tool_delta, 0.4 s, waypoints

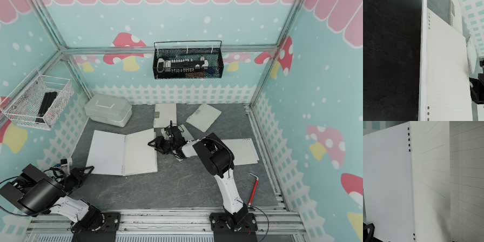R -170 818 493, -89 40 21, 41 91 0, 45. L -457 800 350, 51 36 78, 48 -87 9, 2. Camera 882, 0 77 64, 100 1 0

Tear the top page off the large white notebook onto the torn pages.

R494452520504500499455 L503503499499499500498
